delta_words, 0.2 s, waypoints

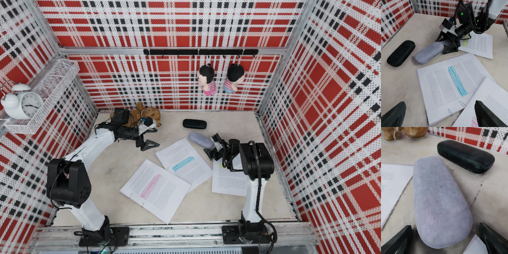R 132 886 571, -62 40 68, 74 -1 68, 86. L -162 691 495, 84 51 19, 23 -3 -97, 88. Camera 899, 1 78 63, 100 -1 0

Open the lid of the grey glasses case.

R left 2 down 7 away 1 tipnear 2 tipright 1 open 1 L right 0 tipaway 0 open 1
